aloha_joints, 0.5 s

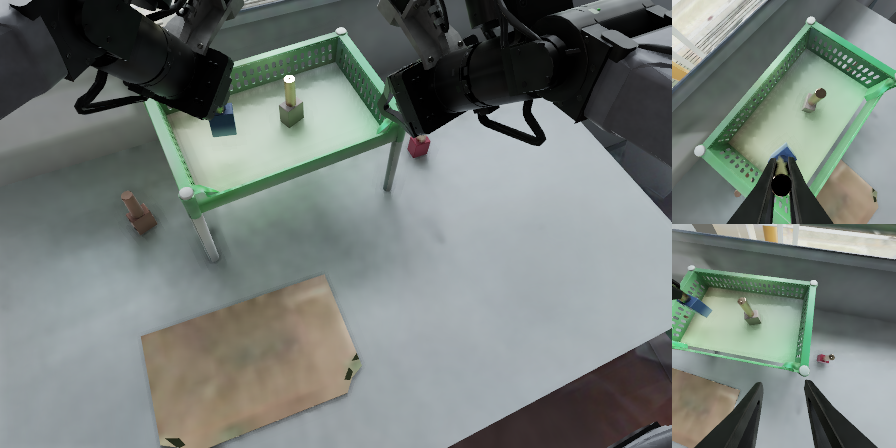R joints 21 95 86 -39 -8 -9, 417 -123 234, 56 38 -74, 55 -84 -1, 45. L joints -26 109 106 -52 3 4, 441 92 224, 49 -28 -83, -51 -86 -1, 14. Camera 21 -6 629, 50 -6 -86, -7 -100 3
[-0.446, 1.896, 1.848, -0.916, 0.047, 0.063, 0.15, 0.365, 1.650, 1.497, -0.676, -0.140, -0.165, 0.49]

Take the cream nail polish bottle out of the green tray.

[-0.271, 1.801, 1.939, -1.094, 0.204, 0.267, 0.00, 0.491, 1.813, 1.679, -0.684, -0.058, -0.072, 0.49]
